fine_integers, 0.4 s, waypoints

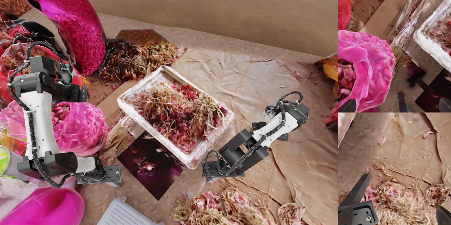R 118 -491 494, 14 -10 -98, -20 -98 7, 94. L 269 347 650, 46 -2 -89, -3 -100 1, 94. Camera -174 -36 1244, 50 -1 -86, -4 -100 -1
11836,-49108,49435,30312,-3016,2313,9400,26889,34707,64960,30371,-448,7360,9400

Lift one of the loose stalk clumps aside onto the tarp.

581,-52992,38253,30094,-4264,351,9400,26889,34706,64961,30370,-448,7360,9400
